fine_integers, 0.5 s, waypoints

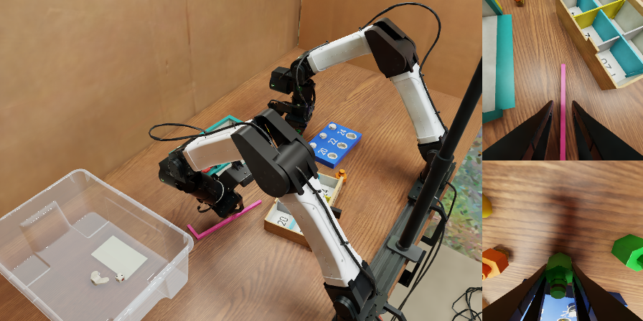R 412 -227 21, -2 0 -100, 22 -98 0, 32. L 369 147 44, -17 -58 -79, -96 28 1, 28. Camera -44 666 779, 46 -60 -66, -79 -61 0
41164,-22743,2054,31205,3395,-311,3166,36874,14694,4396,15451,-20491,5155,2757

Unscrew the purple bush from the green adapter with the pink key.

41163,-22744,2052,31222,3331,-286,0,36695,14904,3222,15621,-20396,5224,2194
